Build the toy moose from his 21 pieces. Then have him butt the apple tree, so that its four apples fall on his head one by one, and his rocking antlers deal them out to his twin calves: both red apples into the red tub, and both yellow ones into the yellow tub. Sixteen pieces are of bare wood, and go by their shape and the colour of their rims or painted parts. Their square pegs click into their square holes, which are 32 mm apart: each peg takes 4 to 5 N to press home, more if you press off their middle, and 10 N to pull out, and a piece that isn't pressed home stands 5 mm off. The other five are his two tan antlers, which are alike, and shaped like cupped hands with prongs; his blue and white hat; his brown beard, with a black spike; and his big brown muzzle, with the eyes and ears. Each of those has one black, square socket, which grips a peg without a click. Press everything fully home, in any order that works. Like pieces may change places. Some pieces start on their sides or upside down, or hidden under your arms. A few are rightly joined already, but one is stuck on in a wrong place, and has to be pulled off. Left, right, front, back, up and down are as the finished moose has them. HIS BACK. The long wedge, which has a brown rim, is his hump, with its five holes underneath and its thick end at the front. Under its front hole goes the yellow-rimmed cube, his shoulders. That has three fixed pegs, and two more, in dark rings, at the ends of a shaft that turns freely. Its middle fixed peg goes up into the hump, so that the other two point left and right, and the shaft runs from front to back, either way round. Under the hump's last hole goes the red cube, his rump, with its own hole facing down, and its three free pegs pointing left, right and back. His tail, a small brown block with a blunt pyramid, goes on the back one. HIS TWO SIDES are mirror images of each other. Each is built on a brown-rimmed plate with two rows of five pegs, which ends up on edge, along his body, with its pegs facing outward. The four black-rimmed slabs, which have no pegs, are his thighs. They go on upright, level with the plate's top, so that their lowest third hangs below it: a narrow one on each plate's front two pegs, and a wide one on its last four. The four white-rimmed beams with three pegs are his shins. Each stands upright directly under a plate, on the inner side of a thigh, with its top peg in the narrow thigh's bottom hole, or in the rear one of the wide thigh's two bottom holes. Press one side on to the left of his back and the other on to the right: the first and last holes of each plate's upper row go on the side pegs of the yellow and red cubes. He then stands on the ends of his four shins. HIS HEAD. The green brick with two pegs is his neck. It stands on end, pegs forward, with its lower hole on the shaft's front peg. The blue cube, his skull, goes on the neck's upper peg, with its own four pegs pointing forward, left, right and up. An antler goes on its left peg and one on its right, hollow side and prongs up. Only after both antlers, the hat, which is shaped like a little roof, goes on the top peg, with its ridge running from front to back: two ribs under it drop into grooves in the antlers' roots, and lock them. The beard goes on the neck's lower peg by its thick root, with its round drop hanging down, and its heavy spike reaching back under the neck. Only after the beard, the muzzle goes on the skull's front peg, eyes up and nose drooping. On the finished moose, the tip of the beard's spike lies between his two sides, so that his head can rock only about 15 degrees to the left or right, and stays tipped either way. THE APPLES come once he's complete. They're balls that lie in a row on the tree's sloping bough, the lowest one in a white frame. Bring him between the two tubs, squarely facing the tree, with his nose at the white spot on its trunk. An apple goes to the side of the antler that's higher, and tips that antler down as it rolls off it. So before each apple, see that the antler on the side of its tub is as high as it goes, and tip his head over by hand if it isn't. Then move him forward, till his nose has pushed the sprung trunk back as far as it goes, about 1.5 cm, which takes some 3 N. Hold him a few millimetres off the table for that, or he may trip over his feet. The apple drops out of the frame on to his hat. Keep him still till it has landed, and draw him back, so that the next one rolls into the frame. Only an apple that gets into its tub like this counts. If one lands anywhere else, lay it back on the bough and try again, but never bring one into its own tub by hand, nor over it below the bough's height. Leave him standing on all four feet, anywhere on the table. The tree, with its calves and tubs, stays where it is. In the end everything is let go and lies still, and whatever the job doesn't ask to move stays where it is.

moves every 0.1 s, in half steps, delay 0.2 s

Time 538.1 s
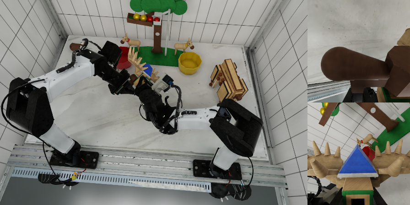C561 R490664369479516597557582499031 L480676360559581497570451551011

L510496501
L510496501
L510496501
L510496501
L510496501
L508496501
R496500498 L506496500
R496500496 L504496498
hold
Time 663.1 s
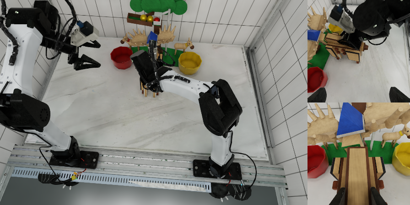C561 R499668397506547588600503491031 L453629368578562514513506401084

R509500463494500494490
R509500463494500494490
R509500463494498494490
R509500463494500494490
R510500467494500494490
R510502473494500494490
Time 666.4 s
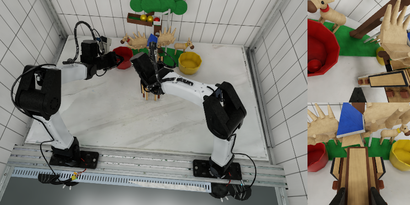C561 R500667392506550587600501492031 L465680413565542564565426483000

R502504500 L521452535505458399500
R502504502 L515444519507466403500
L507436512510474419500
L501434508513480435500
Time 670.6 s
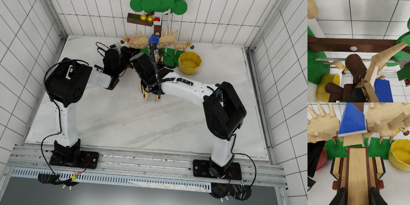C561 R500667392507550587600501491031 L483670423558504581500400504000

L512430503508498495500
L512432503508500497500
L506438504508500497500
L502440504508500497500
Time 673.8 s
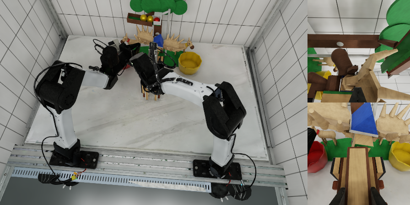C561 R500667393507549587600501491031 L481661416558500581499400501000

R502502498 L479510433
R500502496 L486506443
R500502496 L492508448
R503502514 L495518458
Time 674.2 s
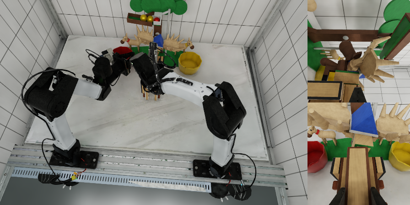C561 R500667393507549587600501491031 L476661404558499581498400500000

R504502532 L494518474
R503498538500500500490 L493518488
R501488546 L493524490
R497484538502496504490 L493524490
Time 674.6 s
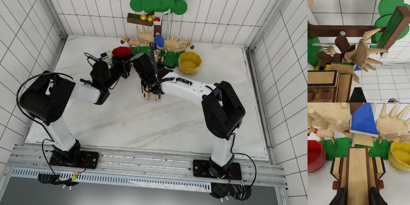C561 R501668395509549587599500489031 L476660401559498581498400499000

R493482535504496504490 L493524490
R490478531504496506490 L495526490
R491476535506496506490 L495526490
R493474539507498508490 L495526490
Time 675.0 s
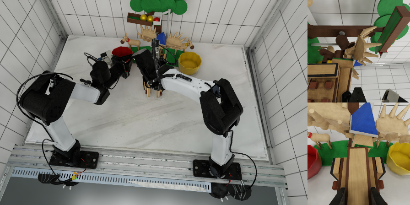C561 R503668398510549587599500488031 L476660401558497581497400499000

R495470540509498507490 L495526490
R493472537509498509490 L495526490
R494472531509498507490 L495522492
R492472525507498508490 L498514496
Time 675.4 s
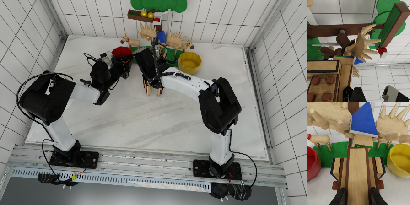C561 R503668401511549587599500488031 L476662400558499581498400500000

R492472525507498508490 L500508498
R492472525507498508490 L500508498
R494472523507498510490 L500508498
R494472523507498510490 L500508500
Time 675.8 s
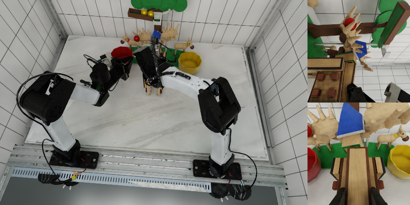C561 R503668401511549587599500488031 L476662400558499581498400500000

R493472521507498510490 L500506500
R493472521507498510490 L502506500
R493472521507498508490 L500506500
R493472521507498508490 L500506500
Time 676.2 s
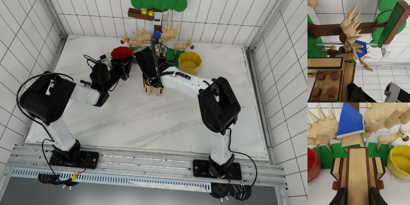C561 R503668401511549587599500488031 L476662400558499581498400500000

R493472521507498510490 L500506500
R493472521507498510490 L500506500
R493472521507498510490 L500508500
R493472521507498508490 L500506500
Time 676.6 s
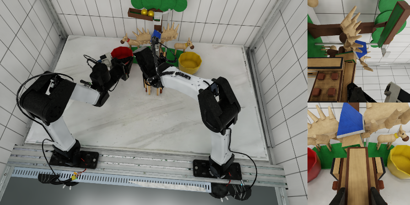C561 R503668401511549587599500488031 L476662400558499581498400500000

R493472521507498510490 L500506500
R491472521507498508490 L500506500
R491472517509498507490 L500506500
R488474505507496508490 L500506500
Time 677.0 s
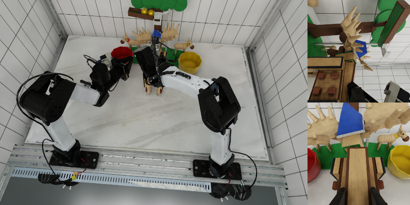C561 R503668402510549587599500488031 L476662400558499581498400500000

R485478493504496506490 L500506500
R485482481504496506490 L500506500
R482484469502494506490 L500506500
R488484471502496506490 L500504500
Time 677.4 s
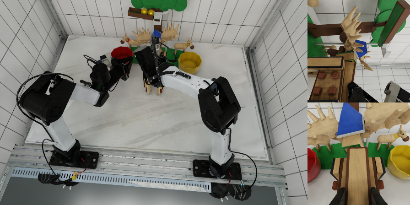C561 R503668402510549587599500488031 L476663400558499581498400500000

R487486465500496504490 L500504502
R487488463500494504490 L500504502
R487490459498494504490
R487490463498494502490
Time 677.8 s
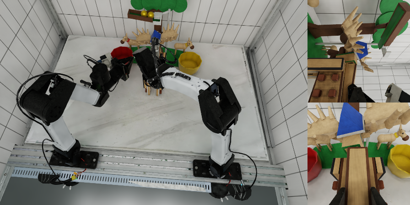C561 R503668400510548587599500488031 L476663400558499581498400500000

R487492463498494502490 L500504502
R489492463496494502490
R493494460496494500490
R493494460496494500490
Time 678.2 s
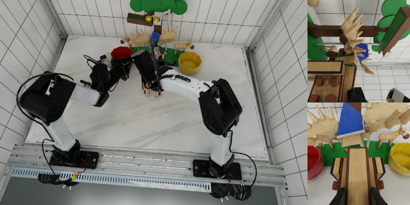C561 R501668397509548587599501489031 L476663400558499581498400500000

R493494462496494500490
R494494468496494500490
R496494472496496500490
R496494472496496500490
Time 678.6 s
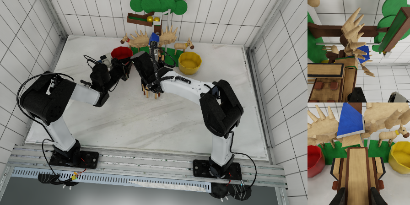C561 R501668396509548587599501489031 L476663400558500581498400501000

R496494472496496500490
R496494472496496500490
R496494472496496500490
R496494472496496500490
R496494476496496498490
R501494486
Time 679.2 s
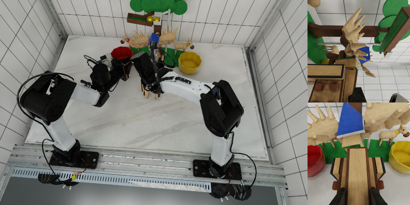C561 R500668394508548587599501490031 L476663400558500581498400501000

R504494498
R506494502
R506494502
R506494502
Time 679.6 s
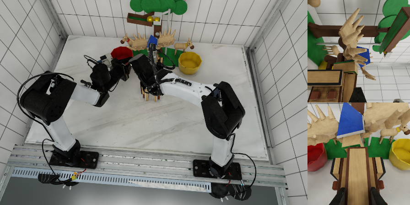C561 R500668392507549587600501491031 L476663400558500581499400501000

R506494502
R506494502
R506494502
R504494504
R502494504
R500494504
R498494504
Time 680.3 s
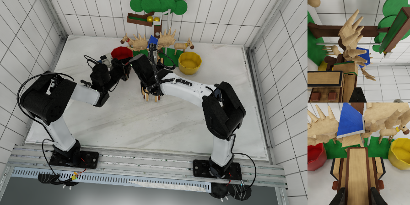C561 R500668392508550586600500491031 L476663400558500581499400501000

R498494504
R498494502
R498494504
R498494504
R498494504
R498494504
R499494520
R501494538
R501492546
R502490552504500502490
R496492548506500502490
R487500543504500502490
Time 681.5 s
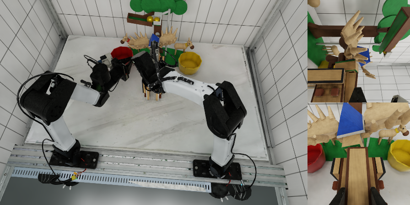C561 R503666396508549587599501490031 L476663400558500581498400501000

R483504541504500504490
R481502543506500504490
R483498543506500506490
R483496545508500505490
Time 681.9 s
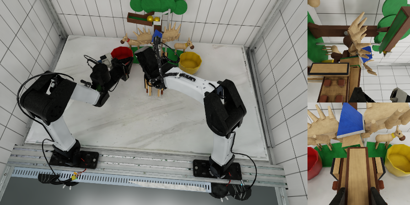C561 R504665398509549587599501489031 L476663400558500581498400501000

R485496543508500505490
R485496537508500505490
R482494533508500505490
R480494534508500505490
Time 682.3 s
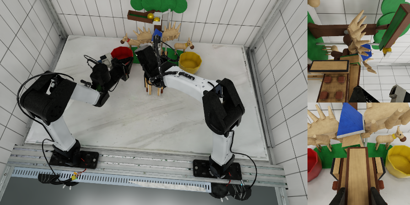C561 R505665400510549587599501489031 L476663400558500581498400501000

R480494534508500505490
R482494531508500505490
R482494531508500505490
R482494531508500505490
